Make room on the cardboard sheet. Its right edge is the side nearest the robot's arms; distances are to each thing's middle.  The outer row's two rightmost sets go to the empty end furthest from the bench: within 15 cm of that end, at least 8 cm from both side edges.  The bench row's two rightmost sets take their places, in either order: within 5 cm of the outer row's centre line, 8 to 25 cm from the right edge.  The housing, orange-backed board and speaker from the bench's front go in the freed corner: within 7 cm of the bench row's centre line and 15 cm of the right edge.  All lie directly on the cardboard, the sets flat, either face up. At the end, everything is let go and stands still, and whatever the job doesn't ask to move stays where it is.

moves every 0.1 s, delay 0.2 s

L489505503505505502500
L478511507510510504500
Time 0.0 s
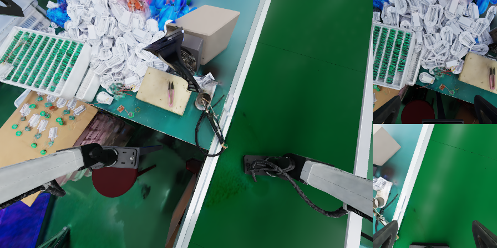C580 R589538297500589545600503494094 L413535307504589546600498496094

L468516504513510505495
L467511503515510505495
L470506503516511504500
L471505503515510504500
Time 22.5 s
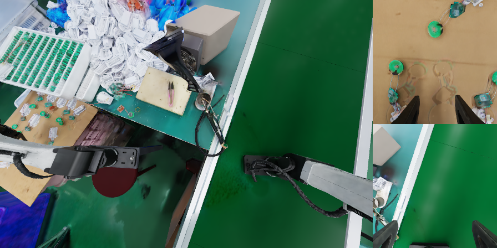C580 R589538297500589545600503494094 L286631251483592465408498539047

L528497517507480494500
L526495516506481495500
L525495517506482495500
L521494514504487495500
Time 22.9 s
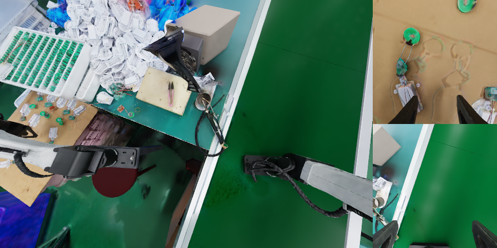C580 R589538297500589545600503494094 L293633258493595471402498518050

L520493512504489495500
L519492510503490495500
L518492509503490496500
L518491508502491496500
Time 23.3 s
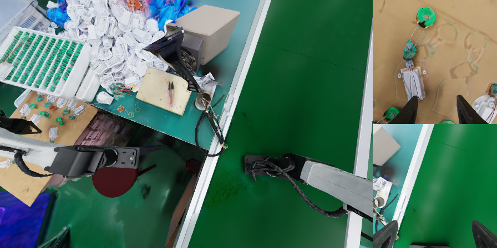C580 R589538297500589545600503494094 L296633262496597475400498505050

L518490509502491496500
L513485510503492498500
L511483510503492498500
L509482507502494498500
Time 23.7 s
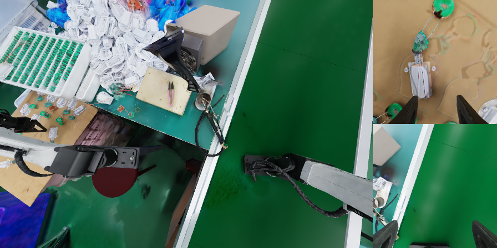C580 R589538297500589545600503494094 L300636264501597477400500497050

L506479506502496499500
L505479504
L505479503
L505479503
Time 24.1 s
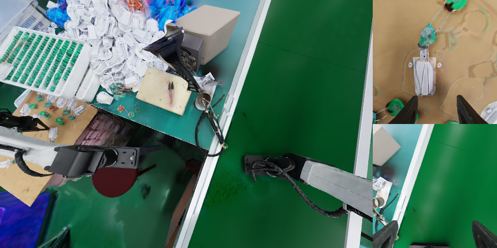C580 R589538297500589545600503494094 L301637266502598479400501492050

L505479503
L504479502
L502480502
L499482502
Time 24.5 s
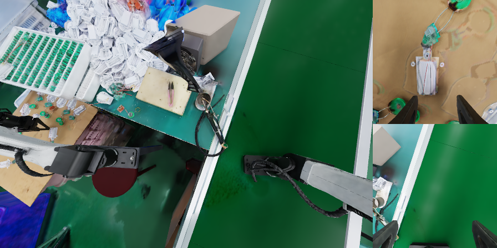C580 R589538297500589545600503494094 L302636266504598479400502491050

L498489501
L499497500
hold
L499502500
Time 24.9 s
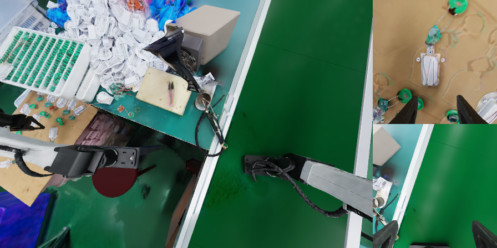C580 R589538297500589545600503494094 L302631266504598480400502491050

L499502500
L499502500
L499502500
L499502500
L499502500
L499502500
L499502500
L499502500
L501508495500501501500
L504514491
L507519487500502500500
L504517488500503502500
L497511489501503504500
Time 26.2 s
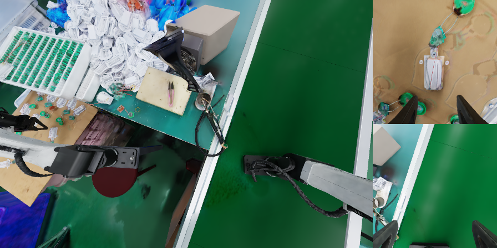C580 R589538297500589545600503494094 L305634265506598479401504491050

L493505490501502505500
L491503491501501505500
L492503491501501504500
L495504492500501503500
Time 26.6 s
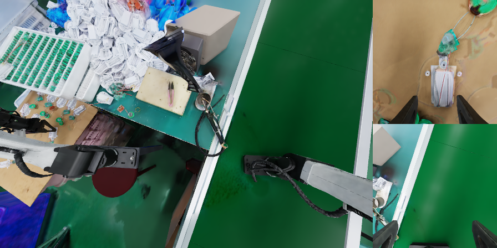C580 R589538297500589545600503494094 L307640264506598479400505492050

L496505492
L497507491
L498508491
L500507490
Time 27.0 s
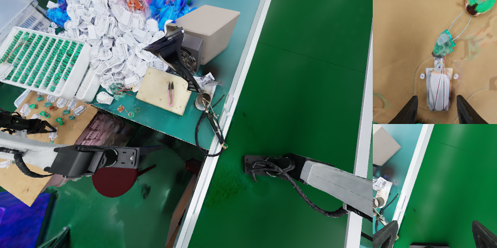C580 R589538297500589545600503494094 L306641263504598480400502493050

L501506491
L501505491
L501504491
L501504491
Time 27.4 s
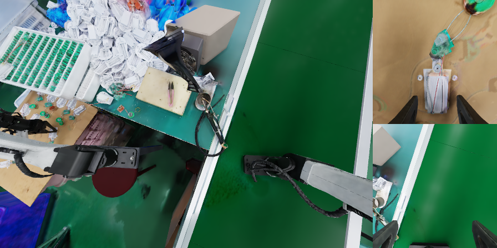C580 R589538297500589545600503494094 L306642263503598480400502493050

L501504491
L500502493
L498500495
L498499498
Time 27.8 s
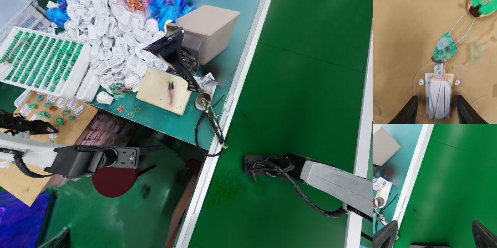C580 R589538297500589545600503494094 L307643262504598480400502493050

L499498499
L499498499
L500498499
L499498500
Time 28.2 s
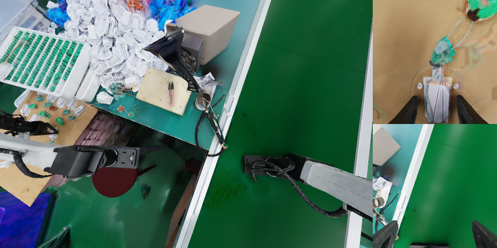C580 R589538297500589545600503494094 L306644261503598480400502493050

L499498500
L499498501
L499498501
L499498501
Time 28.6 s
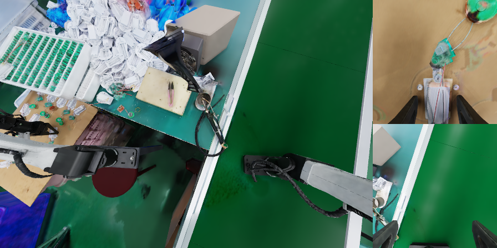C580 R589538297500589545600503494094 L306644261503598479400502493050

L499498501
L499498501500500500460
L499498501500500500460
L499498501500500500469
L499498501500500500475
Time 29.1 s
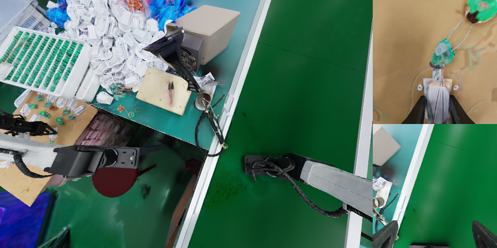C580 R589538297500589545600503494094 L306644261503598479400502493028

L499498501500500500475
L500498501500500500475
L501490501
L501481501
